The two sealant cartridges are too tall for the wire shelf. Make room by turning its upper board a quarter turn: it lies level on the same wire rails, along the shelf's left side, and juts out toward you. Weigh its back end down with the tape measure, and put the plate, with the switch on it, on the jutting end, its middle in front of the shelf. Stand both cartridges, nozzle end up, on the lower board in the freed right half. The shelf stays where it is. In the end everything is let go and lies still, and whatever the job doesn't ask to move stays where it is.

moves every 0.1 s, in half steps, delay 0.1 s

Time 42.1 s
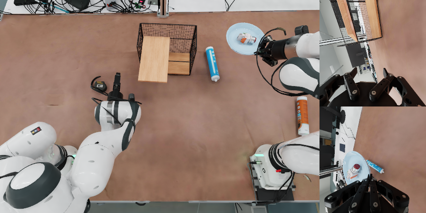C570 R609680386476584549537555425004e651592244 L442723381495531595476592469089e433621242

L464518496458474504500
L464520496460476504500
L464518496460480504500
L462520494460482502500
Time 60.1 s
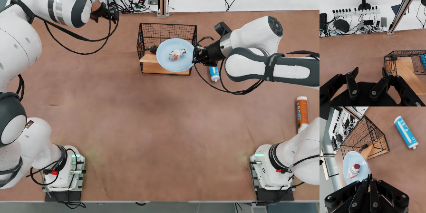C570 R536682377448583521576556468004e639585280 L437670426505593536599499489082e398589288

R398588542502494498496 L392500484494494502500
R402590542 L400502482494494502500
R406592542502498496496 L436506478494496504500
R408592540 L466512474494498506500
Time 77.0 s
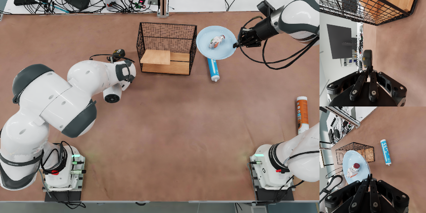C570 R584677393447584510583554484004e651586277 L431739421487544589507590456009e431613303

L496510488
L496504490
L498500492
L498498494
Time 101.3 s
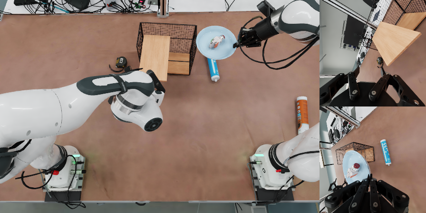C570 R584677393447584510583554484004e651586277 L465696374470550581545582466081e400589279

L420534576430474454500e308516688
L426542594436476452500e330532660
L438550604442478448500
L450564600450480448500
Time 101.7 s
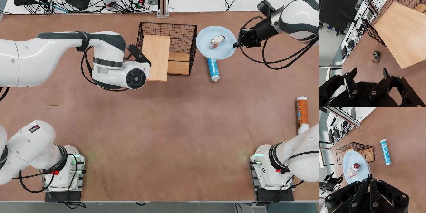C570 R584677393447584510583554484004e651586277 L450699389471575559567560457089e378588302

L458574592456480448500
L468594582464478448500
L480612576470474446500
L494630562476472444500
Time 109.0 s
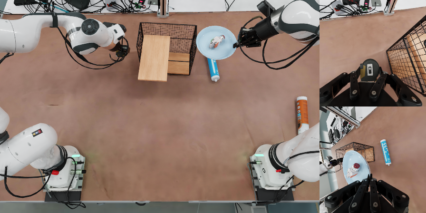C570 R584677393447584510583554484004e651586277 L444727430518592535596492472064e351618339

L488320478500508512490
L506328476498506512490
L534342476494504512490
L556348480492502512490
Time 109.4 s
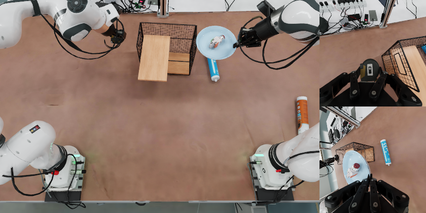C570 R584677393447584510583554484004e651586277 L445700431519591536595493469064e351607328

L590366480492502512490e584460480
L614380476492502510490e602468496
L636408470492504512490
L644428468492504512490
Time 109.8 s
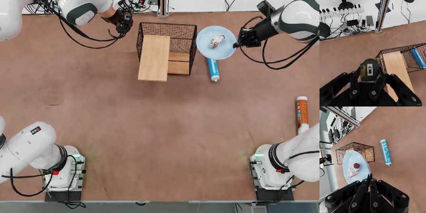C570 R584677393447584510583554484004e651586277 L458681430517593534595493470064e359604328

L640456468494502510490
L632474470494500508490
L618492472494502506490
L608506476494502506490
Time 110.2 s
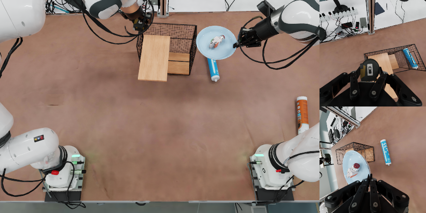C570 R584677393447584510583554484004e651586277 L480675427514593533595497469064e375606332

L596522484494504504490e580534526
L588532492496504504490e576540526
L566546504498504504490
L548552510
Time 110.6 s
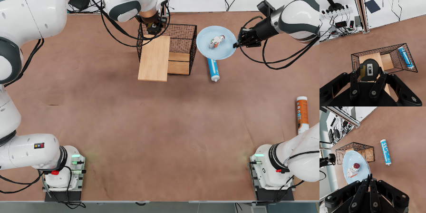C570 R584677393447584510583554484004e651586277 L495680424512594532595499468064e386610336

L524558520
L506562526
L494562532
L490564534
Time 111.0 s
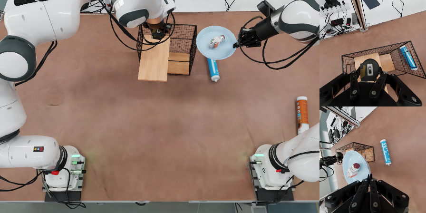C570 R584677393447584510583554484004e651586277 L498691427511594531595500468064e391616340

L488562532
L488562530
L492552524
L496542518
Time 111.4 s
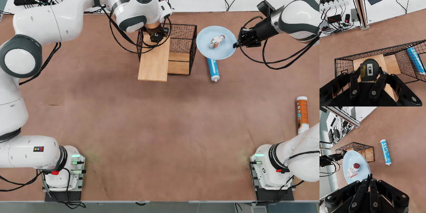C570 R584677393447584510583554484004e651586277 L495704432511594531595500468064e391621344

L502528510
L504518508
L506500504
L506488502e508490492
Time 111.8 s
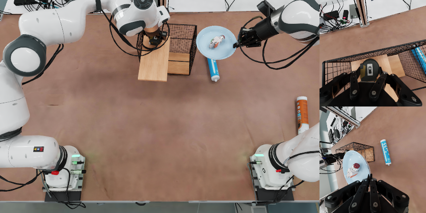C570 R584677393447584510583554484004e651586277 L494712434511595530595499468064e391625346

L506486500
L506486500
L504486498
L502486496
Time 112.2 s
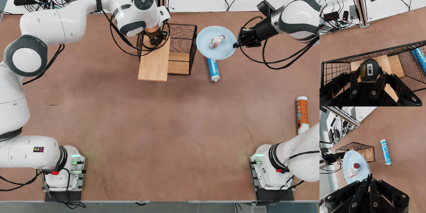C570 R584677393447584510583554484004e651586277 L495712435511594531595499468064e391625346

L502486494
L500486494
L498486494
L496488494
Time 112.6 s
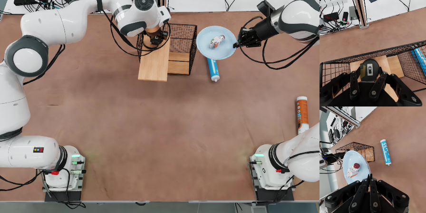C570 R584677393447584510583554484004e651586277 L496712435512594532595499467064e392625346

L494490496
L494496496
L494502496
L496506494
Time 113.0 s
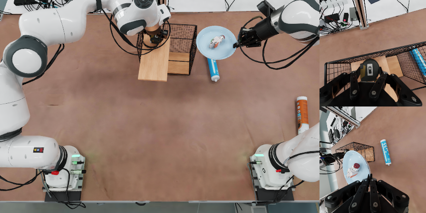C570 R584677393447584510583554484004e651586277 L495709435512594532594499467064e392624345

L496508494
L496506494
L498502496
hold
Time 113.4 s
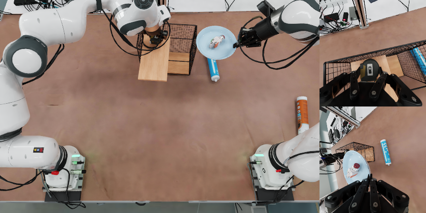C570 R584677393447584510583554484004e651586277 L495710435512594532594500467064e392624345

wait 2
L498502500
L498504500
L500508500
L500510500
L500510500
L500510502
L500508502500500500516
L502506504502500500516
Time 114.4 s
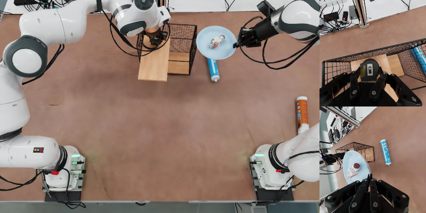C570 R584677393447584510583554484004e651586277 L495711434511594531594500467064e392624345

L502506504502500500516
L502506504502500500513
L502506504
L502506504
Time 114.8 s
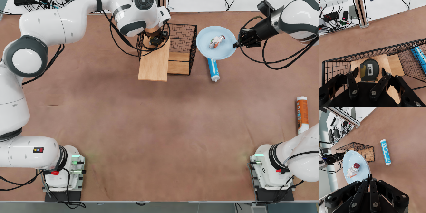C570 R584677393447584510583554484004e651586277 L495712434511594531594500467080e392624345

L502506504
L502504502
L504504502
L504504502
L504504504
L502486498
L500468492
L494436482
L488408472
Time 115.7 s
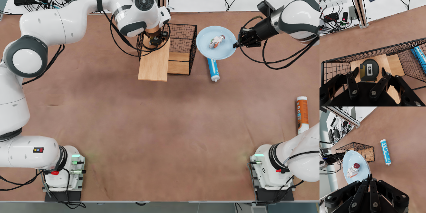C570 R584677393447584510583554484004e651586277 L495711434511594532594500466080e392623345

L474384464
L460376452
L434384448494494502500
L414394448492494502500
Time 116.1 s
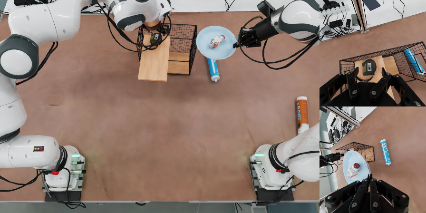C570 R584677393447584510583554484004e650586277 L495695432513593535594500466080e389617341

R476500494 L384418456492492504500
R454502488500504500496 L362436462492490504500e432408410
R414502476500506500496 L344456466494488504500e434408400
R384504470500512500496 L338466470494488504500
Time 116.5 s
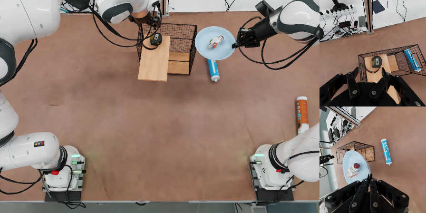C570 R582676392448585510583553484004e650586277 L482682429511593534596499471080e381606332

R364510464500514502496 L338470470496486504500
R356514460500514502496 L342472470498486504500
R358520464500514502496 L354472472498488502500
R362522470500516500496 L364474474498488504500
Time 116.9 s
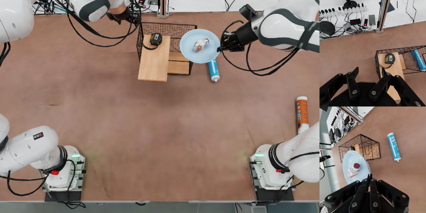C570 R562675387448585512582553480004e647585276 L460677428509594533598498478080e372597320

R368528478502516500496 L378478476500488504500e536444378
R370530484502514500496 L390480480500490504500e566450378
R372534494500512502496 L406484484500490506500
R408526506500510502496 L422490488502492510500
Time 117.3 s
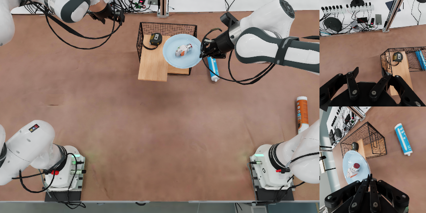C570 R543678381449585515581553476004e641585279 L443673426510594532598496482080e371590307

R408526514500510502496 L422492492502490510500e490488462
R404528518502510502496 L424490492500490504500
R390532518502510502496 L412484496500490500500
R388534514502510502496 L414476494498490496500
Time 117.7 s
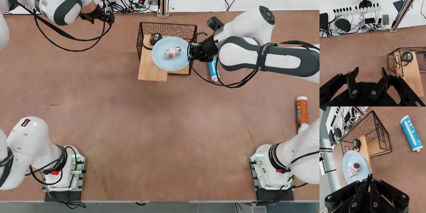C570 R531681380450585517580553473004e634585283 L430673426501594535599503488080e372587299

R392536516500510502496 L422470490496492492500
R424528518502508502496 L452474488496496490500
R452518520 L478480488498498490500
R474510518 L498486488498500492500
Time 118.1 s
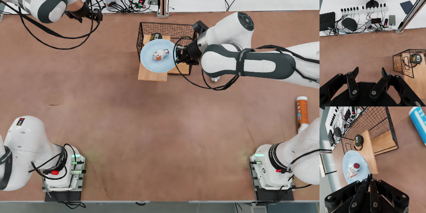C570 R518685380450585518580553470004e626586288 L419671426500594534600503492080e363588299

R486502514 L504488488
R490500510 L506488490
R490502510 L504488492
R490504508 L500488494
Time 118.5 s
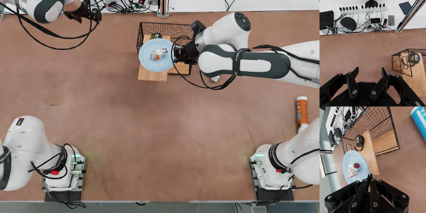C570 R517685381450585519579553470004e624587289 L419670425502594534600501491080e360589298

R492506504 L496490496
R494506504 L494494500
R498504504 L496496500
hold
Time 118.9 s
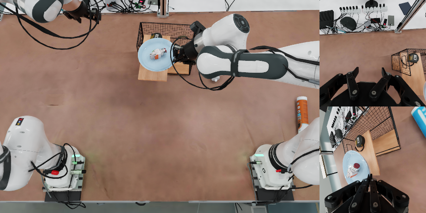C570 R516686381450584520579554470004e623587290 L419669425503594534600500492080e359589298

hold
hold
hold
hold
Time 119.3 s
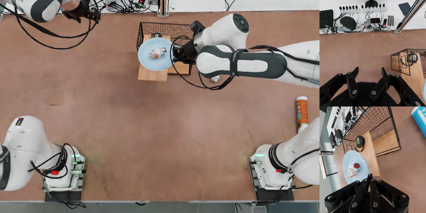C570 R516686382450584520578554469004e622587290 L419669424504594533600499492080e358589298

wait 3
R496520500
R492542502
R486568506
R482588512
R482596516
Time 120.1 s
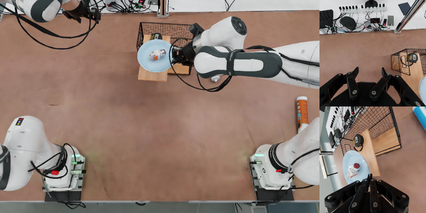C570 R515690382449584519578554468004e620588292 L419669424504594533600499491080e358589298

R478592516
R480572516
R480556516
R484540514
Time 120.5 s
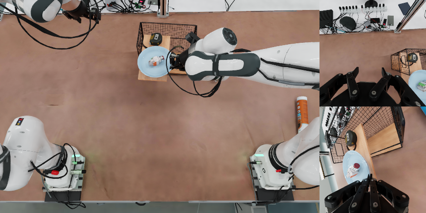C570 R513704383450585519578553468004e612591297 L419669424504594533600499491080e358589298

R488530512
R492526510
R494526510
R496518510
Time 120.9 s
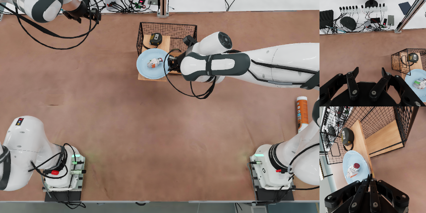C570 R511709384450584519578553468004e608593299 L419669424503594533600500491080e359589298

R498512510
R500506510
R502502510
R502500508 L502496502
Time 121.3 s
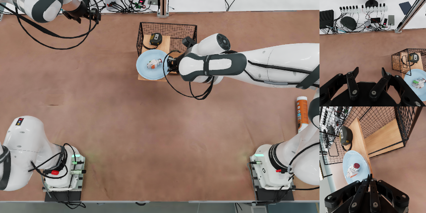C570 R511711384450585519578553468004e607594300 L418669424503594533600500492080e359589298

R502500508 L502496502
R502500506
R500502504
hold
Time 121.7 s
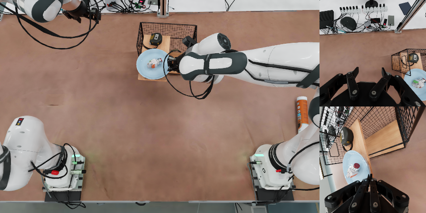C570 R511710385450584520578554469004e607594300 L419669425503594534600500492080e359589298

hold
hold
hold
hold
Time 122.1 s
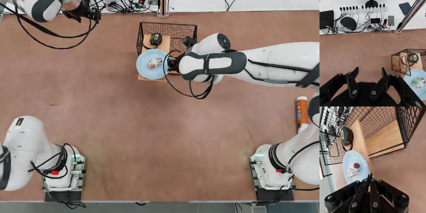C570 R511711385450584520579554470004e607595301 L419669425503594534600500492080e359589298

hold
R502498500500500500520
R502498500500500500520
R502500500500500500520
R502500498498500498510
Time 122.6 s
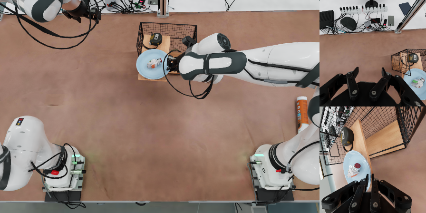C570 R511710385450584520578554470019e607595301 L419669425503594534600500492080e359589298

R504504496
R504504496
R504504496
R504504496
R504504496
R504504494
R502504494
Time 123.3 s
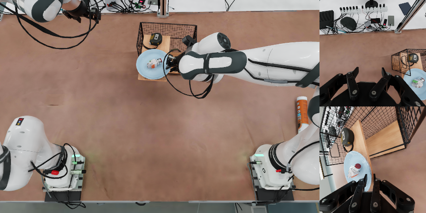C570 R511710386450584520578554469024e607595301 L419669425503594534600500492080e359589298

R512484490
R522466488
R540444482
R556422474502498500500
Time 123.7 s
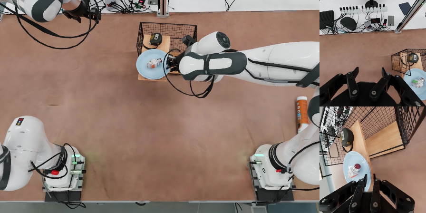C570 R511710386451585520579553469024e608594300 L419669425503594534600500491080e359589298

R594434462508494492500
R626452452516490484500
R640478446518488478500
R638494446520488476500
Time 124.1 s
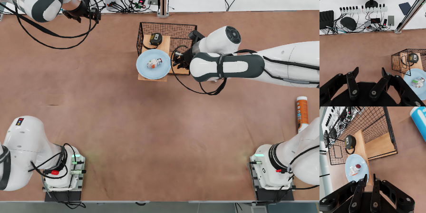C570 R522703385455587522583549474024e616590295 L419669425503594534600500491080e359589298

R624500454522490478540
R614502462522492480540
R600504472522494484540
R590504480520494486540
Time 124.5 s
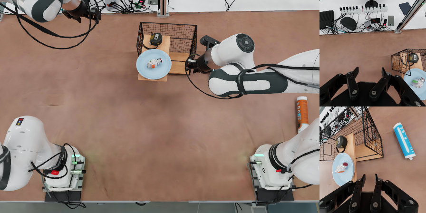C570 R539705380467590528591539483042e626586289 L419669425503594534600500491080e359589298

R580502484520496486530
R576502486520496486517
R568502488520496486506
R564504490518496488500
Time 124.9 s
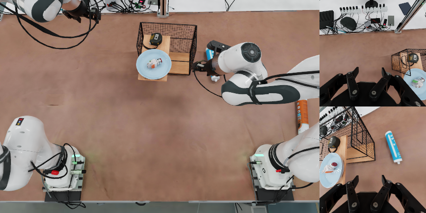C570 R551708379475591534594531487078e630585286 L419669425503594534600500491080e359589298

R558506492518496488500
R554506496516496488500
R552508498516498490500
R550508498516498490500
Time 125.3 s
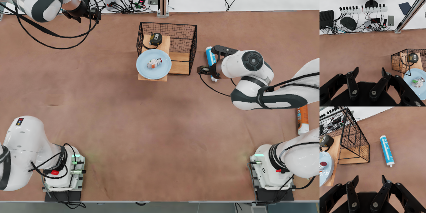C570 R559712378482590540597524491078e630585284 L419669425503594534600500491080e359589298

R548508500516496490500
R546510500516496490500
R540512500514496492500
R534514502512496494500
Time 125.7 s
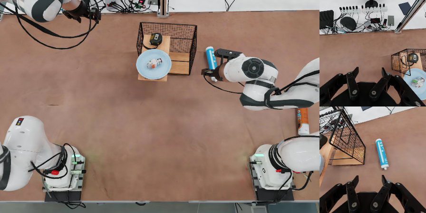C570 R566715379488588546598517493078e629585284 L419669425503594534600500491080e359589298

R530516502510496494500
R526520504508494494500
R520520506508494496500
R514522510508494496500
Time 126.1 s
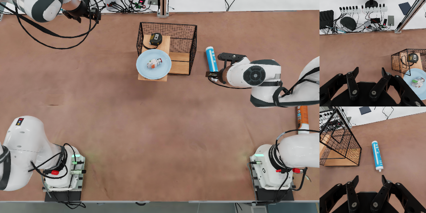C570 R573718380492586551599512495078e628586284 L419669425503594534600500491080e359589298

R510526514506494496500
R508530518506494494500
R512542522506492492500
R514552526508490492500
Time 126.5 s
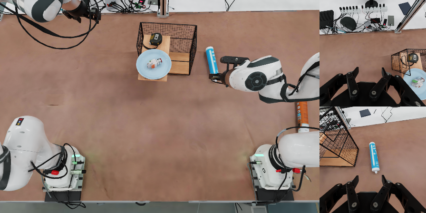C570 R578722381495584555600508497078e628586288 L419669425503594534600500491080e359589298

R516560528508490492500
R514566528506490492500
R508572528506488492500
R502576528506486490500
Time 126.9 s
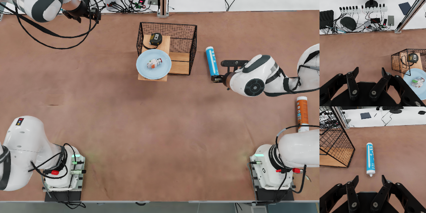C570 R584729384498580560600502501078e628588297 L419669425503594534600500491080e359589298

R494558520502490494500
R484538510500492498500
R480518502498494502500
R480504500
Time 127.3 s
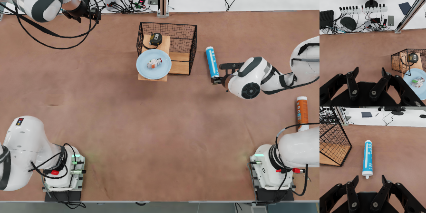C570 R586737387499579561600498505078e629591306 L419669425503594534600500491080e359589298

R484498498
R486498496
R486500494
R492500496
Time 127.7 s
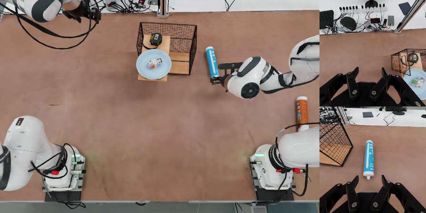C570 R584737388498579562600498506078e629591307 L419669425503594534600500491080e359589298

R496500498
hold
hold
hold
